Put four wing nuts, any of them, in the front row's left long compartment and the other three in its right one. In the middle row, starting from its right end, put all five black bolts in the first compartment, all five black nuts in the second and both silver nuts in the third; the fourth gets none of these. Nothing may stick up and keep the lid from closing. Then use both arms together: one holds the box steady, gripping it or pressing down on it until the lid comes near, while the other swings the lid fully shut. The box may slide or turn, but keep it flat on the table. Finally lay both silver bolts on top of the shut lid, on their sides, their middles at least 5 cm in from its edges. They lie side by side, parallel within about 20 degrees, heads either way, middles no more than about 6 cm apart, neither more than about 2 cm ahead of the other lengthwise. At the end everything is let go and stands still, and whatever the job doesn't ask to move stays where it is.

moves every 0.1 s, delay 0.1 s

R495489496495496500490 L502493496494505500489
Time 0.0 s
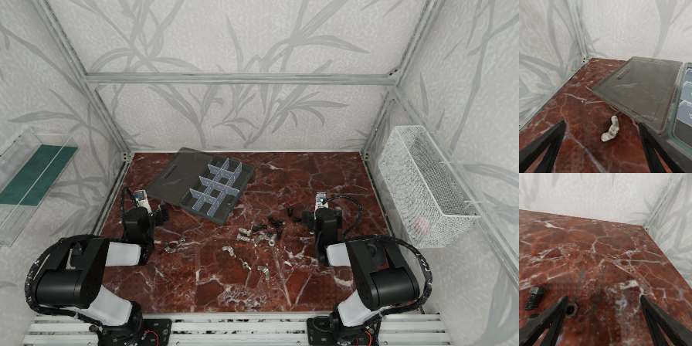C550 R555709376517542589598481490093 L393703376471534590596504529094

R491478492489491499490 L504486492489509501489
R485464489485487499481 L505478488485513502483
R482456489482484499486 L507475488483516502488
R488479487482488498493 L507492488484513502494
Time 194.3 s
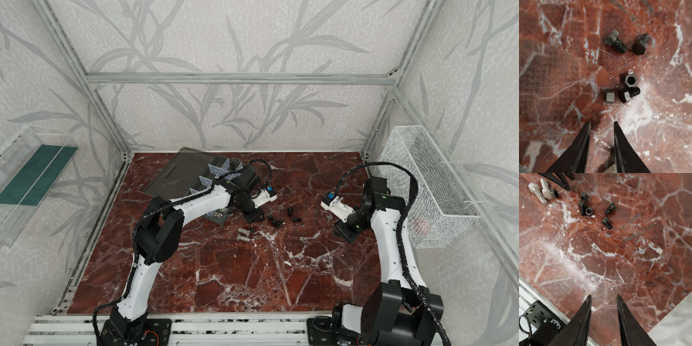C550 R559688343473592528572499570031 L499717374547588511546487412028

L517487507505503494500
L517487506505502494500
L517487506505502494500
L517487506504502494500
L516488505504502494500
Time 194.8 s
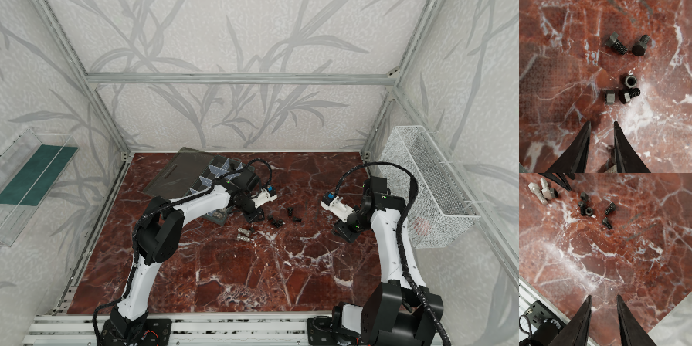C550 R559688343473592528572499570031 L499717374547587512546487412028

L516488505504502495500
L516488505504502495500
L516488505504502495500
L516488505504502495500
L516488505504502495500
L514489505504502495500
L510493504502501496500
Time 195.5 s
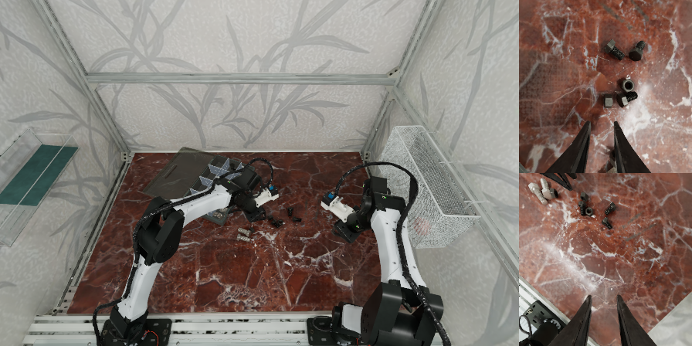C550 R559688343473592528572499570031 L502715375550586513544488411028

L505497503
L503499502
L502499502
L501499501
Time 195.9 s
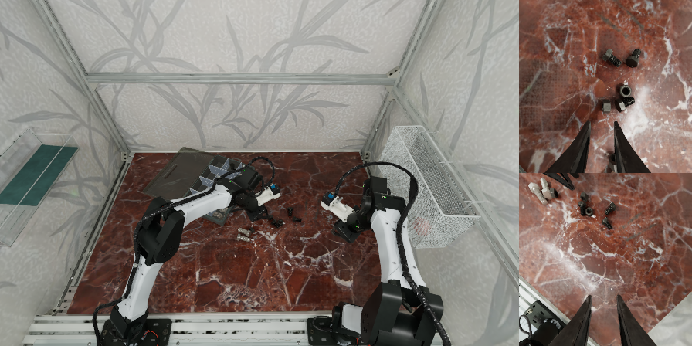C550 R559688343473592528572499570031 L503714375551585514544488411028

L501499501
L504503501
L506508501500501499500
L508512501
L509514502
L508508502
L508505503
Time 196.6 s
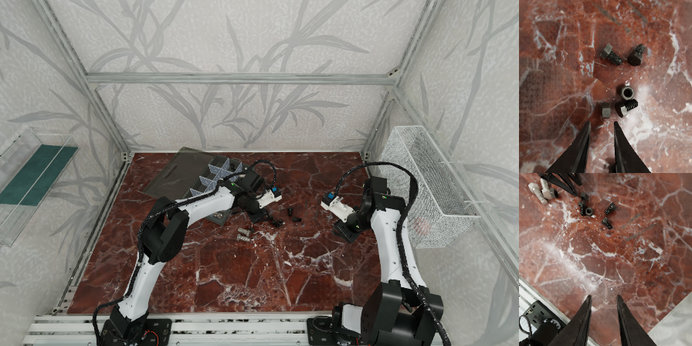C550 R559688343473592528572499570031 L504719375550586512543487411028

L508502504
L508503504
L507506504
L506508503
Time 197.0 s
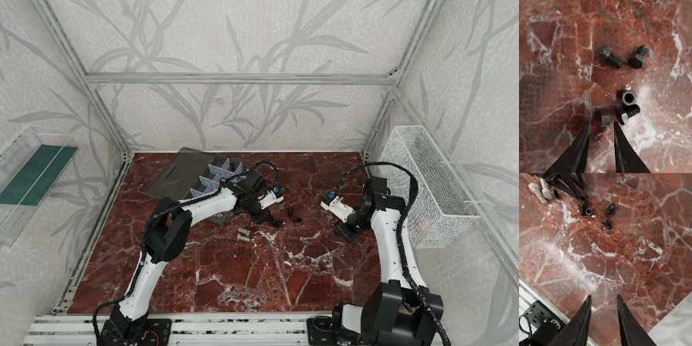C550 R559688343473592528572499570031 L506721375551585513542488410028

L506508503
L505504503
L503503502
L502503501
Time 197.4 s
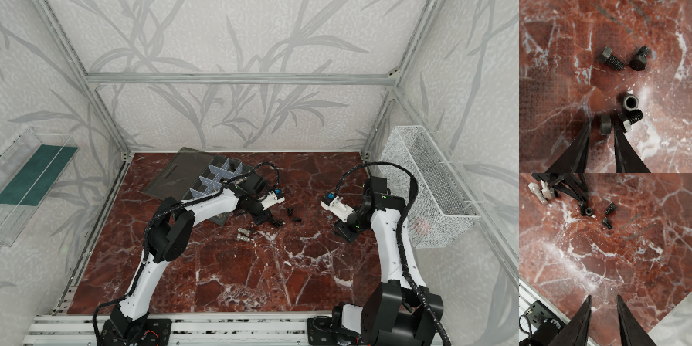C550 R559688343473592528572499570031 L507722376552585513542488410028

L501503501
L501503501
L501503500
L501503500
L501503500
L501503500
L501503500500499500472
L500503500500499500472
